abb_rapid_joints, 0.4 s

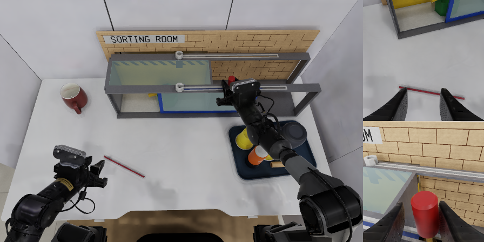R joints 18 93 -56 1 -20 0, 467 -167 228, 93 28 -22, 28 -96 -1, 33. L joints -17 36 -38 0 49 1, 196 248 210, 68 -21 -70, -29 -96 0, 33. Camera 2 2 868, 45 -1 -89, 0 -100 1
T_ROB_R: MoveAbsJ [18.3,92.5,-55.7,0.7,-19.7,-0.3], vmax, fine, tool0;
T_ROB_R: g_MoveTo 33.1;
T_ROB_L: MoveAbsJ [-16.7,36.0,-37.7,0.2,49.0,0.5], vmax, fine, tool0;
T_ROB_L: g_MoveTo 32.8;

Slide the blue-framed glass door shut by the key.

T_ROB_R: MoveAbsJ [29.8,98.9,-65.2,0.7,-17.7,-0.9], vmax, fine, tool0;
T_ROB_R: g_MoveTo 32.2;
T_ROB_L: g_MoveTo 34.0;
